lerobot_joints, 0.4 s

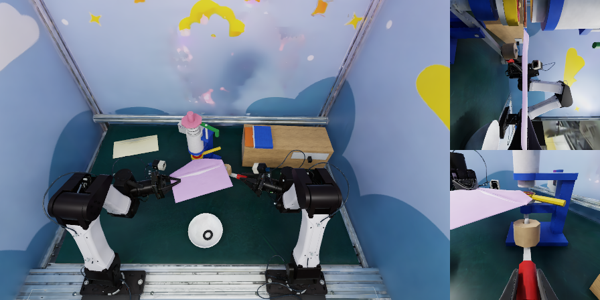R joints 2 116 34 70 -65 -12, 367 -145 98, 39 91 -9, 92 -40 0, 20. L joints -5 109 28 79 71 -88, 315 115 145, 23 -97 -1, -1 -1 100, 2. Camera -131 -47 880, 63 -2 -77, -1 -100 2
{"right_j1.pos": 2.4, "right_j2.pos": 116.5, "right_j3.pos": 33.8, "right_j4.pos": 69.6, "right_j5.pos": -65.4, "right_j6.pos": -12.2, "right_grip.pos": 21, "left_j1.pos": -5.3, "left_j2.pos": 108.8, "left_j3.pos": 28.0, "left_j4.pos": 78.9, "left_j5.pos": 71.1, "left_j6.pos": -88.3, "left_grip.pos": 2}

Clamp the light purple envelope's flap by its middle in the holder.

{"right_j1.pos": 2.5, "right_j2.pos": 116.7, "right_j3.pos": 33.9, "right_j4.pos": 69.1, "right_j5.pos": -65.7, "right_j6.pos": -12.1, "right_grip.pos": 10, "left_j1.pos": -5.1, "left_j2.pos": 109.8, "left_j3.pos": 30.0, "left_j4.pos": 77.8, "left_j5.pos": 71.4, "left_j6.pos": -88.2, "left_grip.pos": 0}
